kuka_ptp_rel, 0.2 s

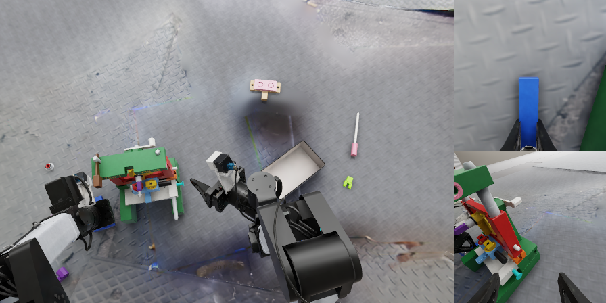R joints -2 117 26 71 -38 -1, 395 -72 149, 76 59 -27, 56 -81 -19, 63. L joints 9 127 64 -11 2 6, 405 226 17, 27 2 -96, 5 -100 -1, 17. Camera 165 -64 875, 34 -10 -93, -29 -96 0

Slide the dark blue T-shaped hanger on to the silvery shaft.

R: GRIP(62.8)
L: PTP_REL {A1 0.05, A2 0.06, A3 0.21, A4 -0.39, A5 0.05, A6 0.06}
L: GRIP(0.0)
